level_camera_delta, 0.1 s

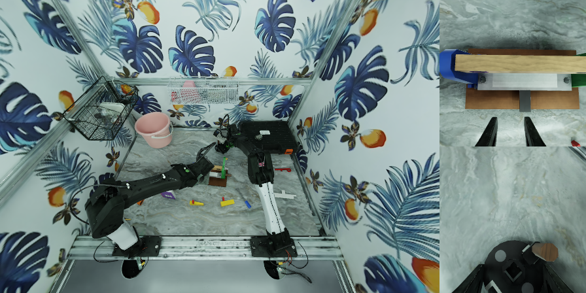R 6 790 633, -53 77 34, 55 1 83, 64. L -94 708 366, 8 86 51, 99 -3 -10, 30. Camera 808, 0 78 63, 100 0 0

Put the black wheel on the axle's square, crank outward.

R504464498498506505459 L461502518498503503499
